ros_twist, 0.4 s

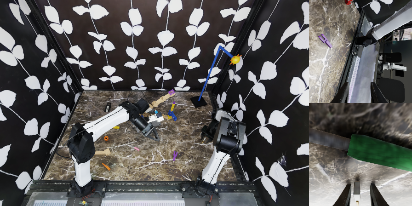R 287 -396 14, -18 17 -97, -64 -77 -1, 30. L 203 -65 208, -51 -72 -47, -48 -21 85, 33. Camera -118 -48 892, 64 -1 -77, 0 -100 1

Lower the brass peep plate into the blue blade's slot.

right_twist: {linear: {x: 0.001, y: 0.001, z: 0.000}, angular: {x: 0.00, y: -0.01, z: 0.00}}
right_gripper: {position: 0.026}
left_twist: {linear: {x: 0.000, y: 0.000, z: 0.000}, angular: {x: 0.00, y: 0.00, z: 0.00}}
left_gripper: {position: 0.034}
